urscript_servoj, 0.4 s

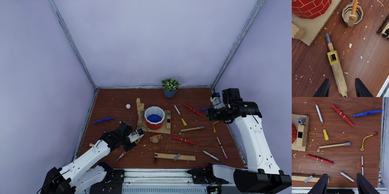R joints -3 74 86 -79 -2 -3, 265 -314 268, 40 0 -92, 1 -100 1, 50. L joints -35 59 37 -44 9 25, 173 153 99, 25 -36 -90, -88 -48 -5, 43. Camera -104 50 895, 64 3 -77, 1 -100 -3
servoj([-0.0551, 1.2854, 1.5023, -1.3756, -0.0269, -0.0555]) # right
rq_move(119) # right
servoj([-0.6103, 1.0270, 0.6441, -0.7706, 0.1566, 0.4399]) # left
rq_move(136) # left

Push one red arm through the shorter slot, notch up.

servoj([-0.4691, 0.7113, 0.4581, -0.8297, 0.1782, 0.3590]) # left
